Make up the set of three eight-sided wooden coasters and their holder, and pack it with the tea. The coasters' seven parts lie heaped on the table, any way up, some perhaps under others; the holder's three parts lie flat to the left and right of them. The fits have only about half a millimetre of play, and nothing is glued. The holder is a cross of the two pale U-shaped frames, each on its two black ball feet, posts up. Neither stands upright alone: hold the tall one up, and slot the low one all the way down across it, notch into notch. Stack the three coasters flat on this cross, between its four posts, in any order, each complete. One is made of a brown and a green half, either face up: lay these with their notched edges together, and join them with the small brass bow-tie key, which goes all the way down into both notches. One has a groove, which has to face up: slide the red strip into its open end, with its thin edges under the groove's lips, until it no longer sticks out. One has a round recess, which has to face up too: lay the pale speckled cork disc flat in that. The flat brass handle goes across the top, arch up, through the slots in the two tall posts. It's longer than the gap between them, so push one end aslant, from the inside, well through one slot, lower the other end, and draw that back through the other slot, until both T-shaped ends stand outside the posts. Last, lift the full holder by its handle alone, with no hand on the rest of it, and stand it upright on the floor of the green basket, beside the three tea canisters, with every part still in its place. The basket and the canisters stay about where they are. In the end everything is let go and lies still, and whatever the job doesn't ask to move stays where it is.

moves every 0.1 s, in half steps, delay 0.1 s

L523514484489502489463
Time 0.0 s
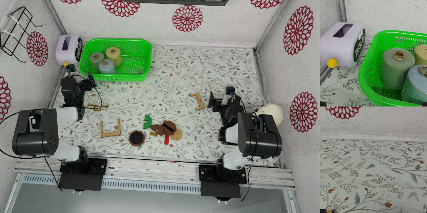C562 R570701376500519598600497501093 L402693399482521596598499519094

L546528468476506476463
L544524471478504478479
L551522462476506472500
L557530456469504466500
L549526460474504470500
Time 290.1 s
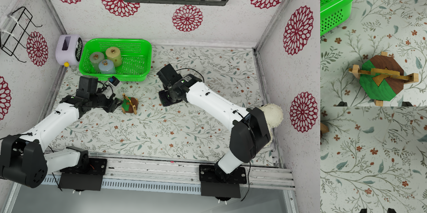C562 R506691360481592534592504539020 L451701367552570550572497430055

R509504483492498499500 L528492498516516495500
R507504485494498498500 L526492498514514495500
R505502490 L520492499512512495500
R504502494 L514492501510508495500
L512494501508506497500
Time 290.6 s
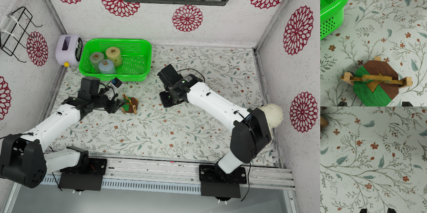C562 R507691358481593531592505540020 L454700367555567550568499427055

L510496499508506497500
L510496499506506498500
L508496499506504498500
L506494500
L504496500
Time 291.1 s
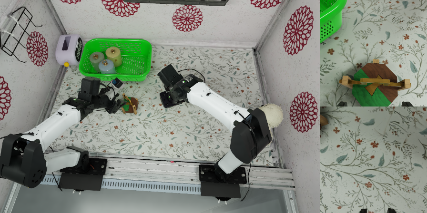C562 R507692358481593530592505540020 L455700367556565550566500425055

hold
hold
hold
hold
L509512507500502500500
L517522515502504500500
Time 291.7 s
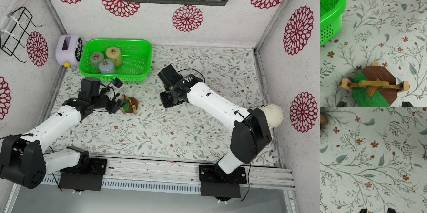C562 R507692358481593530592505540020 L455700367557564551566501425055

L521534518
L521538516500504500500
L517530517
L515520519
L513514517
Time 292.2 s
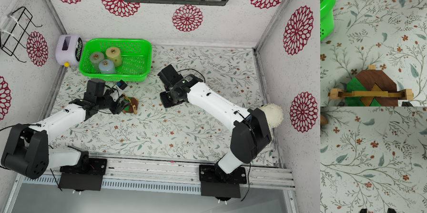C562 R507692358481593530592505540020 L459706369559564549563501423055

L509514515
L507516514498498500500
L507520514
L507522512494496502500
L505516510
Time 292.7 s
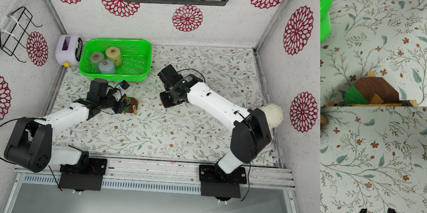C562 R507692358481593531592505540020 L461708370560564548562501421055

L501510510
L499506510
L497504510
L497506510498494502500
L497506508498494502500
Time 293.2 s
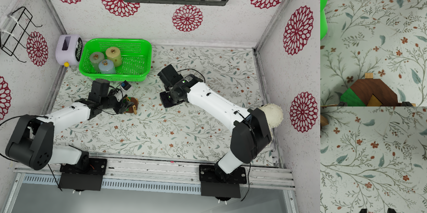C562 R507692358481593531592505540020 L462709370560564548562501421055

L497504508
L498500506
L500498506
L500496504
L502496504
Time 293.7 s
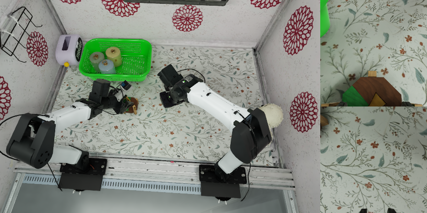C562 R507692358481593531592505540020 L461710371558565549564501423055

L502494504
L502494502
L502496502
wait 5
L500500498500500500491
L500500498500500500491
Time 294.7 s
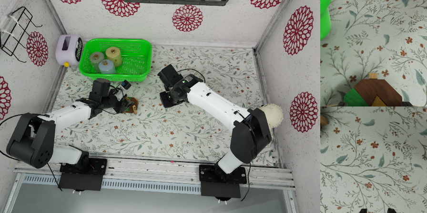C562 R507692358481593531592505540020 L462710371558565549564501423052

L500500498500500500482
L498500500500500500482
L498500500500500500482
L500502498498502500482
L500502498498502500491
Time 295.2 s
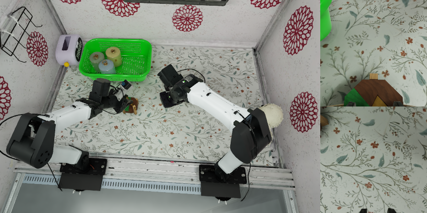C562 R507692358481593531592505540020 L462710372558565549564501423039

L500502498498502500491
L500502498498502500491
hold
hold
hold
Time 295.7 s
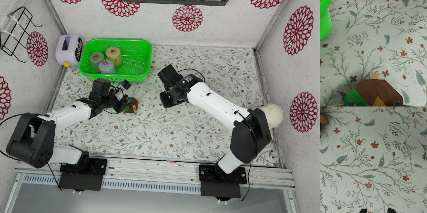C562 R507692358481593531592505540020 L462710372558565549564501423039

hold
hold
L502500496
L502500496
hold
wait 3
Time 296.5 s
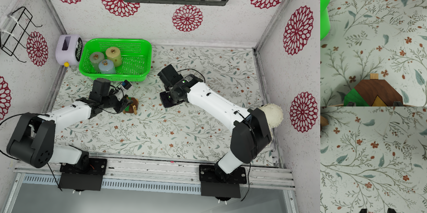C562 R507692358481593531592505540020 L462710371559565548563501422039

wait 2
L498496498
L498490496
L497486492496498500490
L497484490494498500490
L496462494
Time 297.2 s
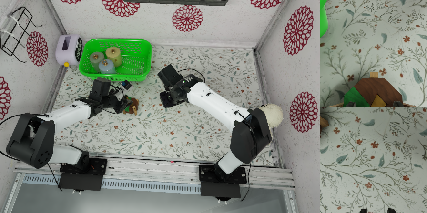C562 R507692358481593531592505540020 L462709370558567546563499422039

L494440500500496500490
L493412511504488500490
L494394521508482499490
L493380535510472499490
L489368545514464499490
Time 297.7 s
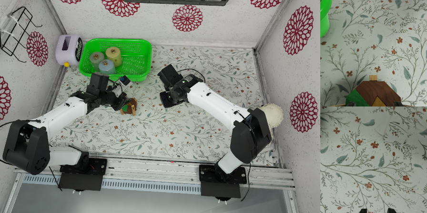C562 R507692358481593531592505540020 L461698370556570545566496425039

L490370555516458499490
L489376563518454499490
L483402573516452499490
L482424584514450499490
L477454594512448499490
